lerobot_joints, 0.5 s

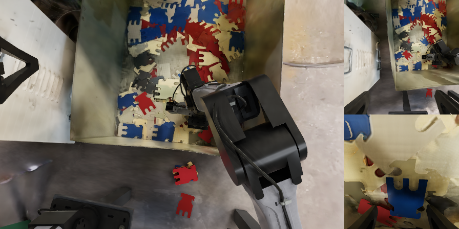R joints 30 154 85 -23 1 -60, 336 -17 76, -3 -2 -100, 100 1 -3, 72. L joints 11 78 98 -84 7 10, 278 259 591, 45 -3 -89, 0 -100 3, 92. Camera 207 4 803, 16 11 -98, 16 -98 -8
{"right_j1.pos": 30.3, "right_j2.pos": 153.7, "right_j3.pos": 85.4, "right_j4.pos": -23.3, "right_j5.pos": 0.7, "right_j6.pos": -60.3, "right_grip.pos": 78, "left_j1.pos": 11.3, "left_j2.pos": 77.5, "left_j3.pos": 98.3, "left_j4.pos": -84.3, "left_j5.pos": 7.3, "left_j6.pos": 9.8, "left_grip.pos": 100}

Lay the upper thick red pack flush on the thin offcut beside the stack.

{"right_j1.pos": 31.2, "right_j2.pos": 126.8, "right_j3.pos": 82.5, "right_j4.pos": -45.7, "right_j5.pos": 0.9, "right_j6.pos": -62.7, "right_grip.pos": 77, "left_j1.pos": 11.3, "left_j2.pos": 77.5, "left_j3.pos": 98.3, "left_j4.pos": -84.3, "left_j5.pos": 7.3, "left_j6.pos": 9.8, "left_grip.pos": 100}
